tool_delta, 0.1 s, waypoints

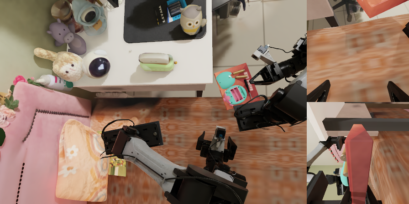R 211 841 172, -94 1 -35, 1 100 1, 21. L 74 871 -41, 13 73 67, 98 1 -21, 95. Camera 905, -20 97 12, 98 21 0

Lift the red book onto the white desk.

R508401489504544503484 L501500500500500500500
